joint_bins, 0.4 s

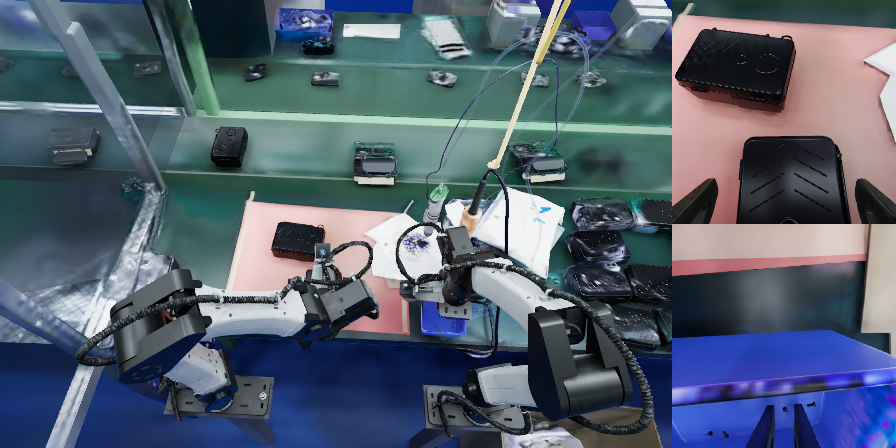R joints 14 77 36 -41 3 -73, 215 -217 16, 14 -2 -99, 99 -6 14, 13. L joints -64 83 39 -25 -45 -59, 228 65 72, 75 8 -65, 8 -100 -3, 93. Camera -164 23 891, 56 2 -83, 5 -100 1

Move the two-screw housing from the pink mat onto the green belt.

128 128 128 128 128 128 33 128 128 128 128 128 128 255
